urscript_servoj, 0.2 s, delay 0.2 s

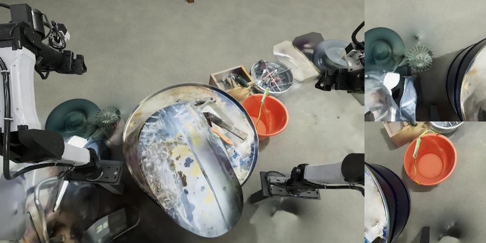R joints -13 77 99 -85 -7 -11, 272 -440 728, 47 3 -88, 0 -100 -3, 92. L joints 13 77 100 -85 5 12, 272 451 733, 48 2 -88, 2 -100 -2, 92. Camera -195 42 1253, 49 2 -87, 7 -100 2
servoj([-0.2238, 1.3426, 1.7193, -1.4829, -0.1191, -0.1848]) # right
rq_move(0) # right
servoj([0.2349, 1.3484, 1.7409, -1.4841, 0.0955, 0.2038]) # left
rq_move(0) # left

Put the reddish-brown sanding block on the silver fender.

servoj([-0.0060, 1.4559, 1.6796, -1.3886, -0.0987, -0.0180]) # right
rq_move(40) # right
